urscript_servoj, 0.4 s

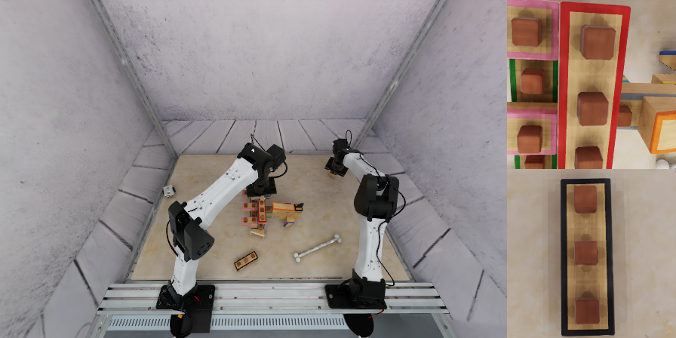R joints -5 137 117 -44 15 29, 564 -400 71, 40 -31 -86, -60 -80 1, 56. L joints -43 116 124 -90 0 -48, 297 28 222, 11 -9 -99, 9 -99 10, 18. Camera -43 62 784, 65 0 -76, 0 -100 0
servoj([-0.0797, 2.3932, 2.0506, -0.7641, 0.2637, 0.4983]) # right
rq_move(101) # right
servoj([-0.7539, 2.0187, 2.1684, -1.5703, -0.0059, -0.8436]) # left
rq_move(206) # left

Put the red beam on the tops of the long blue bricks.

servoj([-0.1054, 2.5280, 2.1375, -0.7113, 0.2450, 0.4718]) # right
rq_move(99) # right
servoj([-0.7605, 1.9828, 2.0291, -1.4745, -0.0046, -0.8417]) # left
rq_move(255) # left
